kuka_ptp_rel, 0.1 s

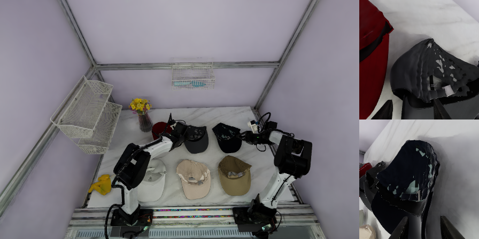R joints -22 115 71 -27 -52 -6, 429 -337 57, 48 65 -59, 8 -71 -70, 39. L joints -34 111 74 -11 -9 -53, 430 37 82, 62 -26 -74, 20 -86 47, 49. Camera -92 58 883, 64 0 -77, -1 -100 -1

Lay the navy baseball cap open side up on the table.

R: PTP_REL {A1 0.06, A2 0.05, A3 -0.17, A4 -0.15, A5 -0.14, A6 -0.11}
R: GRIP(39.8)
L: GRIP(50.5)
